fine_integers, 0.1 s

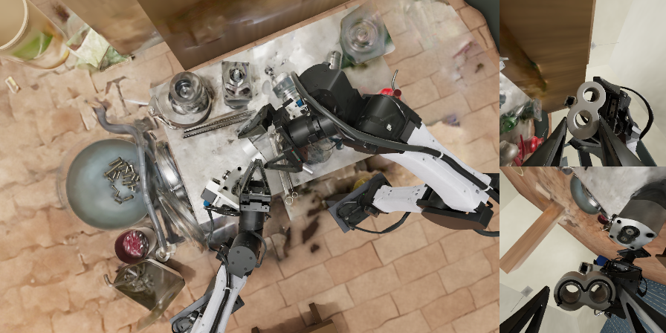R 297 -60 356, 25 80 -55, -77 -18 -62, 92. L 277 -47 335, 72 -58 37, -34 16 93, 40. Camera 216 14 894, 11 -8 -99, -56 -83 0
29714,-6036,35644,-18741,10797,2546,9180,27707,-4692,33457,11381,4803,8582,4045

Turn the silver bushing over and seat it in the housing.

29743,-6183,35806,-18705,10873,2423,9180,27719,-4676,33458,11378,4813,8589,0
